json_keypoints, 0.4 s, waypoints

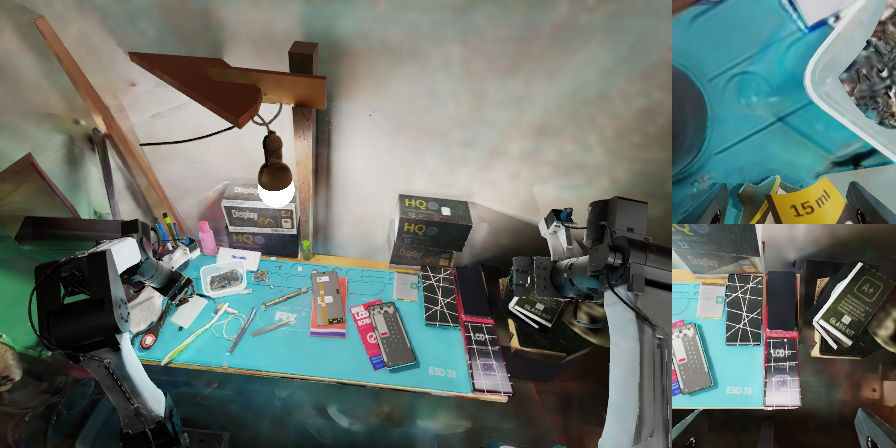R 279 -355 310, 49 -1 -87, 1 -100 2, 95. L 357 428 26, 28 -17 -95, -47 -88 2, 77. Camera -110 -3 846, 67 4 -74, 10 -99 3
{"right": {"points": [220.4, -354.0, 414.5, 278.1, -297.7, 308.8, 279.7, -412.3, 310.7]}, "left": {"points": [323.3, 448.0, 140.0, 333.8, 384.8, 27.4, 379.4, 470.9, 25.5]}}

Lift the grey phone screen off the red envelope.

{"right": {"points": [220.4, -354.0, 414.6, 278.1, -297.6, 308.9, 279.7, -412.2, 310.8]}, "left": {"points": [301.8, 447.9, 208.1, 313.0, 384.8, 95.5, 358.4, 471.2, 93.9]}}
